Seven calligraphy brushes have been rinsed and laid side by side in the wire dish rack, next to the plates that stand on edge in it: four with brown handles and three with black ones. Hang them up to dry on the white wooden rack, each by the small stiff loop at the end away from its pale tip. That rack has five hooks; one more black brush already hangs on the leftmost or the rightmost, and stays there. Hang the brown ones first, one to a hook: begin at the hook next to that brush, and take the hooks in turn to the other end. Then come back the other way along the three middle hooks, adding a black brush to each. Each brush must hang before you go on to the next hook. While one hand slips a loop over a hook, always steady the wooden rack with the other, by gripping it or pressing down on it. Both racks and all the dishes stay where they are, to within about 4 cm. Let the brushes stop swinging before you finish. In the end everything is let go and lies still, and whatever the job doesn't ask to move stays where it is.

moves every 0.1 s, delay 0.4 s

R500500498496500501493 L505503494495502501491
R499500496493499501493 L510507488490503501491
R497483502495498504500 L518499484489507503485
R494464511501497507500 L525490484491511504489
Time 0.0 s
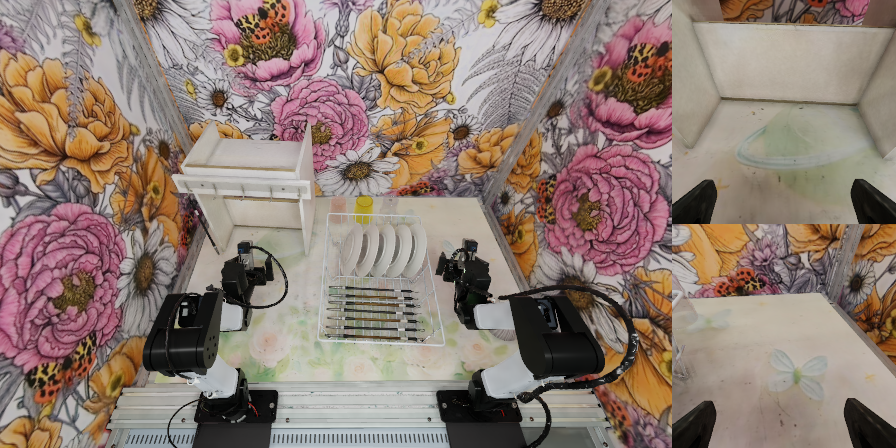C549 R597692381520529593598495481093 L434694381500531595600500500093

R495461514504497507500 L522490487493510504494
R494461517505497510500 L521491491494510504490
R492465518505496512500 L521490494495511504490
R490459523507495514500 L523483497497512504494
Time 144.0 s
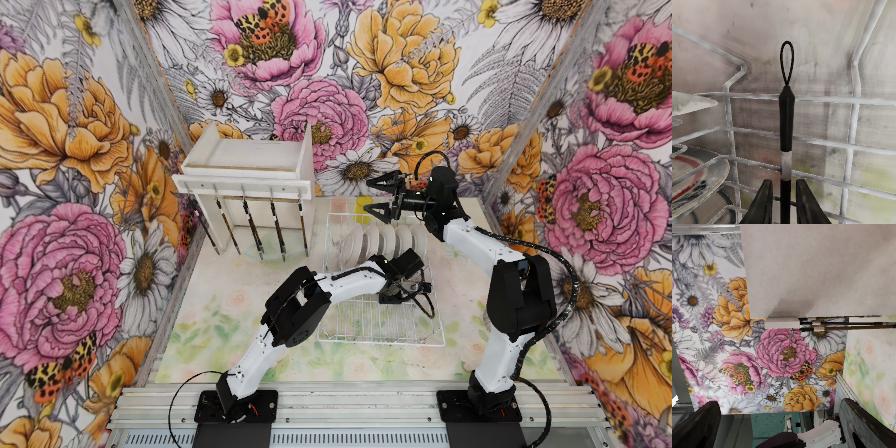C549 R518634389401500515500600498087 L543709359522592534494536407017

L499502499
hold
hold
hold
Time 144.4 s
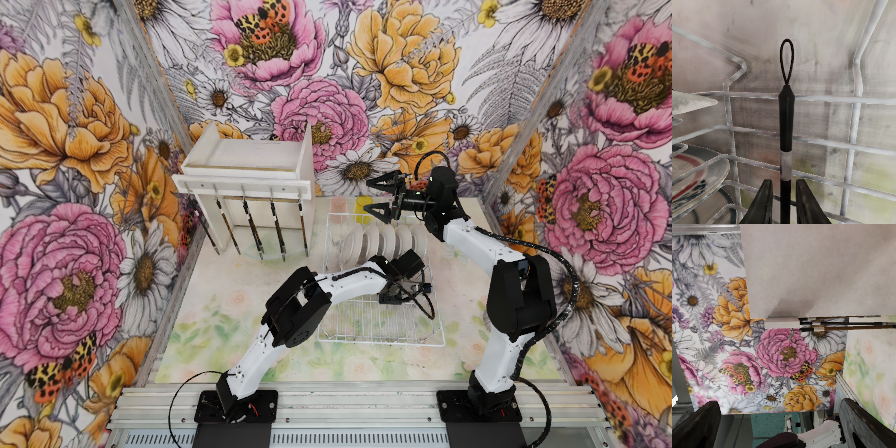C549 R518634389401500515500600498087 L543709359521591535494536407017

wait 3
L500499500500500499483
L500499500500500499483
L500499500500500499495
L500499500500500499495
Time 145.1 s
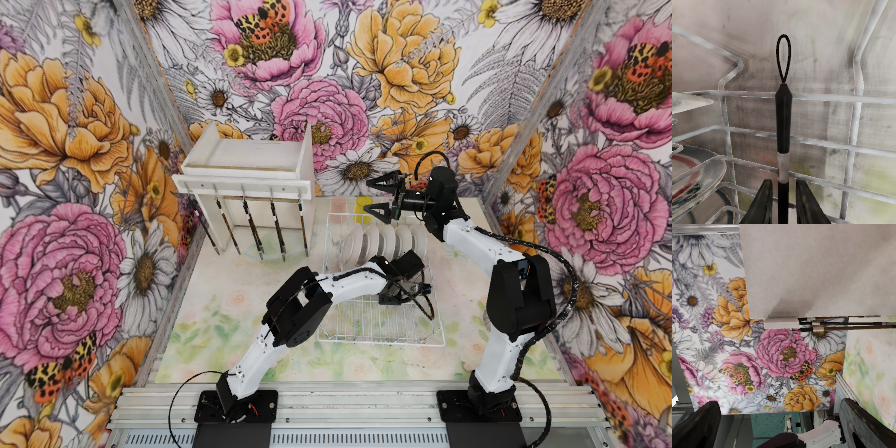C549 R518634389401500515500600498087 L543710359521592534494536407017

hold
L501490498502500497496
L502480497503500495496
L502466495505500493496
L503452493506500490496
L505444495507500488496
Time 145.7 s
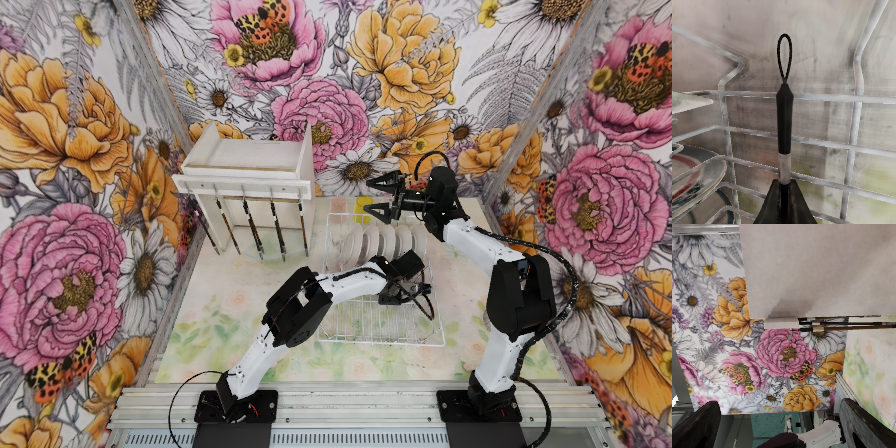C549 R518634389401500515500600498087 L543710359521592535494536407006

L505437497510499486496
L503438499510498486496
L500440499511497486496
L501451501509498489496
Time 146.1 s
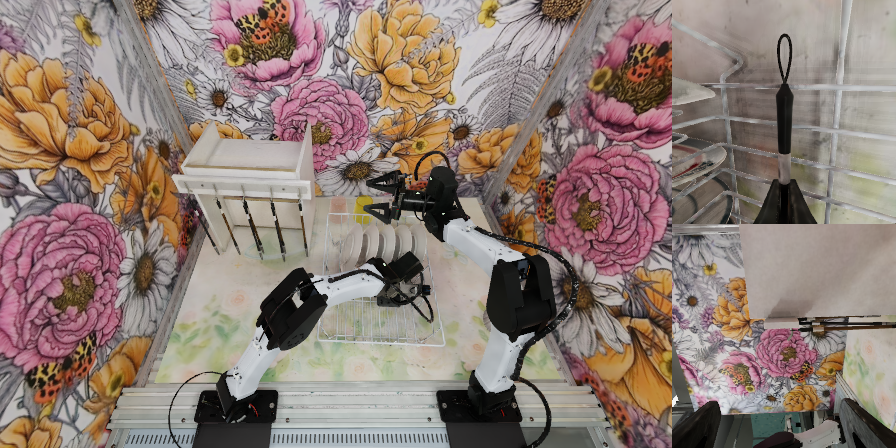C549 R518634389401500515500600498087 L542706356523590536495538408006

L502450505511496487496
L503447508513495486496
L502445508514494485496
L502438511517493482496
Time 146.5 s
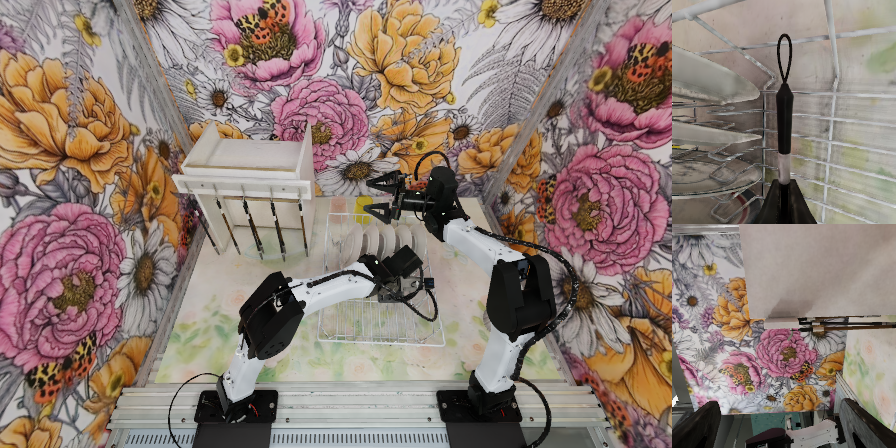C549 R518634390401501515500600498087 L542691354533585542500544410006

L501433514519491479496
L501444514517492482496
L495445516517490481496
L488444517518489479496
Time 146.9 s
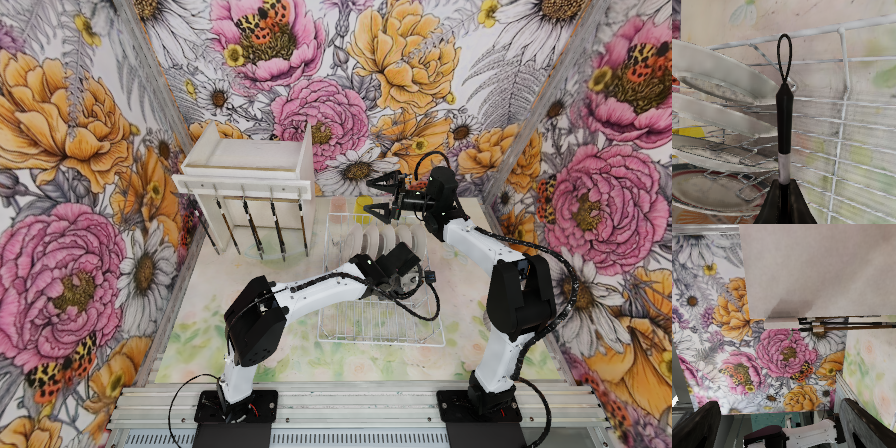C549 R518634390401501515500600498087 L542680355540578549507551414006

L476447517519487478496
L469444518519486477496
L463447519518486478496
L459452521517485479496
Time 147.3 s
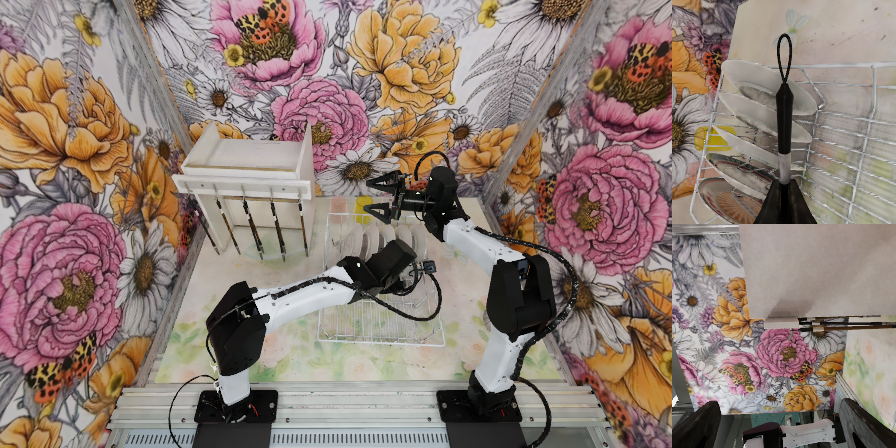C549 R518634389401501515500600498087 L541670357546565561520559422006

L456458520516486480496
L456463517515486481496
L455465516514487481496
L455464515514488482496
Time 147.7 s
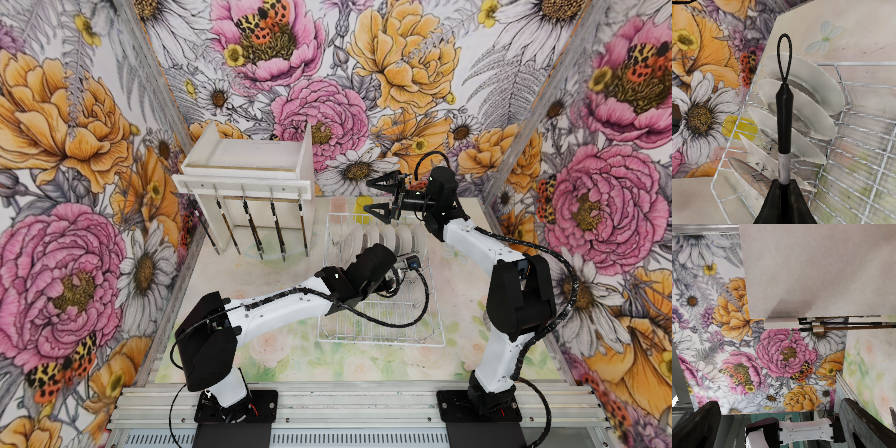C549 R518634389401501515500600498087 L531663358547551572535564432006

L455465514513488482496
L455467513513488482496
L455469512513489482496
L454472511513489483496
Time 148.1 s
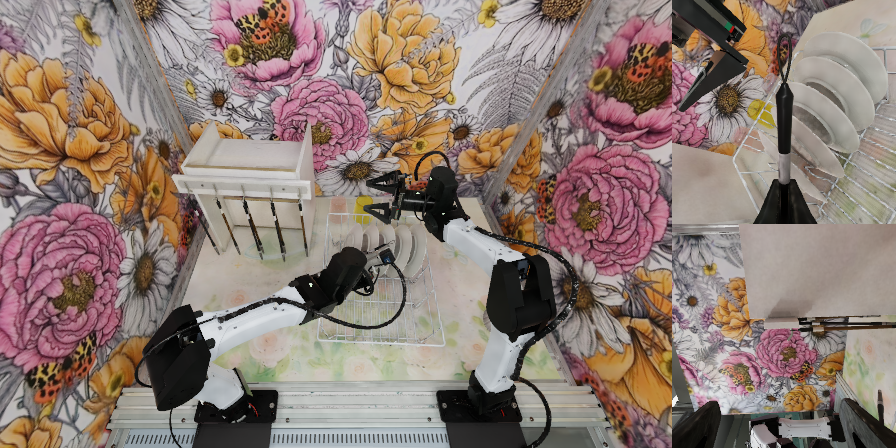C549 R518634390401501515500600498087 L517660362543539581550564442006

L455472511512490483496
L457472509512491483496
L457472508513492483496
L458474507513493484496
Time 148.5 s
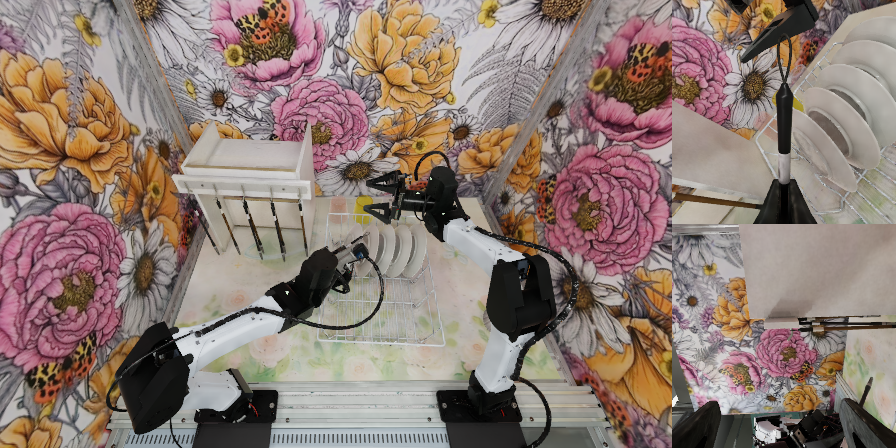C549 R518634390401501515500600498087 L502658365537529588563562453006

L458475507513493484496
L459474507513493484496
L459474506513494484496
L459474505514494485496
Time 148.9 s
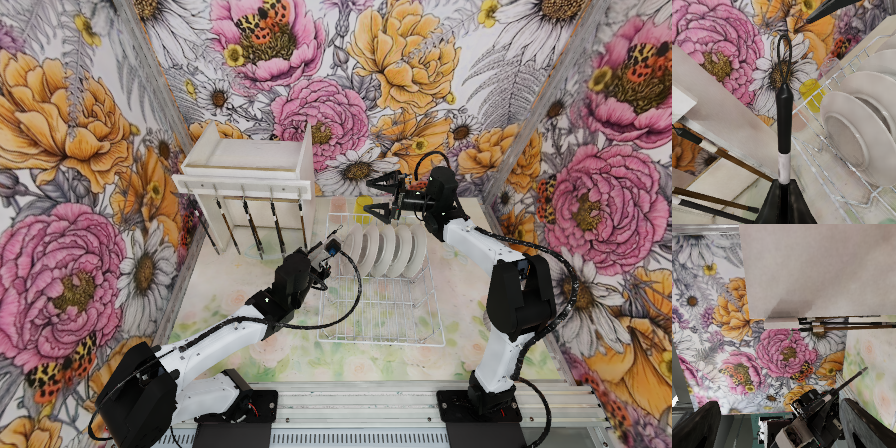C549 R518634390401501515500600498087 L487658368530521593574557464006

L459475504514494485496
L460475504514494485496
L460475504515495485496
L460474504515495486496
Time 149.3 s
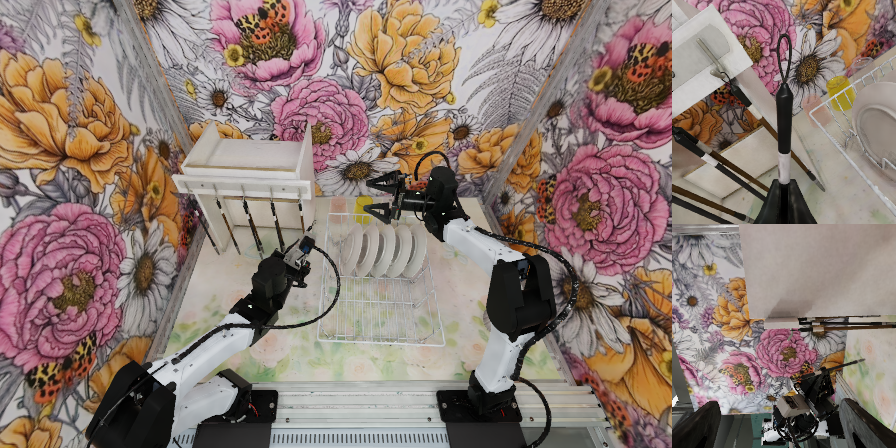C549 R518634390401501515500600498087 L472658370522513597583550475006

R489500502 L460474503516495486496
R478501504499501499500 L461474503516495487496
R465501506 L461476503516495487496
R456496507 L460479504515495488496
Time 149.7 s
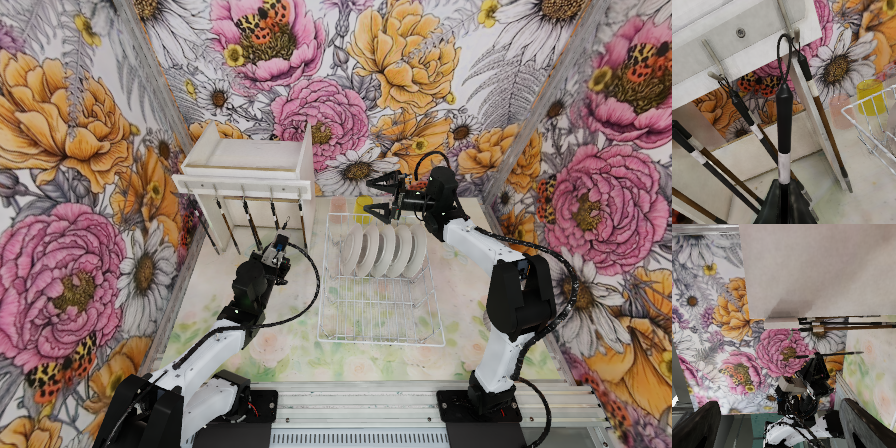C549 R518634390401501515500600498087 L457658372513506599590541486006

R453491507502502500500 L460480504515495488496
R455489509503503501500 L460480504515495489496
R459489510503503501500 L463481504515495490496
R461489510503503501500 L465482504515495490496
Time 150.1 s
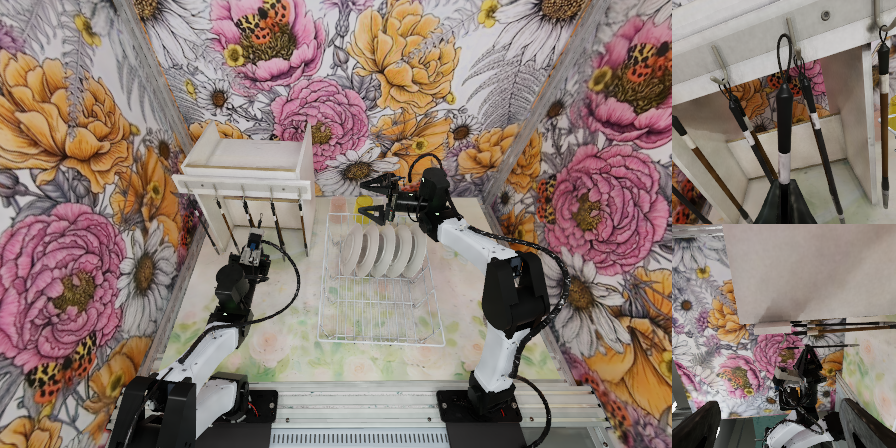C549 R513637391401502514502600495087 L443657374503498600595530497006

R466489508502503501500 L469483504514495492496
R469488507503503501500 L472483504513495493496
R474488505503502501500 L477482504512495494496
R477487505503502501500 L479481505512495495496
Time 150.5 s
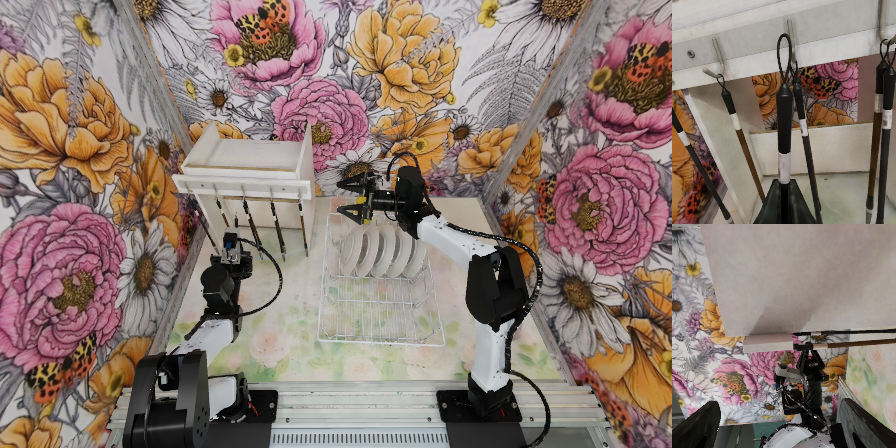C549 R498638392401503513502600495087 L429659377493493600598518508006

R480488504503502501500 L482479506512495496496
R482488503503501502500 L482477507512495497496
R484488502503501502500 L484474508512495499496
R485488502503501502500 L486472509512494500496
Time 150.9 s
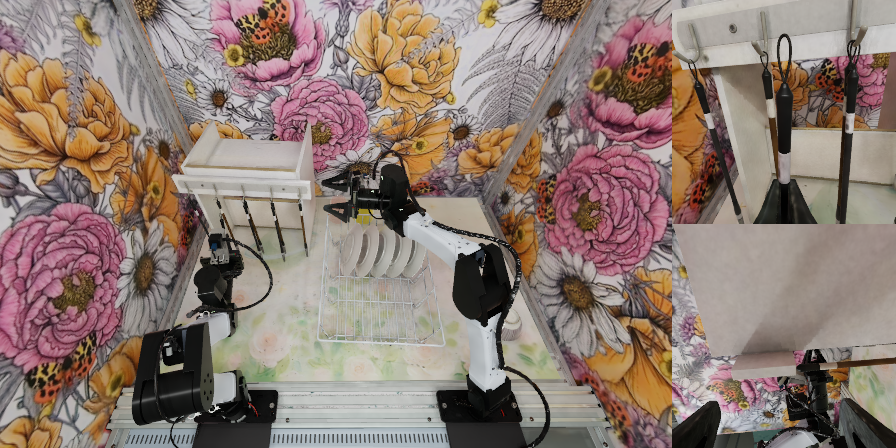C549 R489638394401503514503600495087 L420662379486492599599508514006

R487487501503501502500 L489473510512495500496
R487486501503501502500 L491474510511495500496
R488486500503501502500 L494475510510496501496
R487486500503501502500 L496474510510497502496
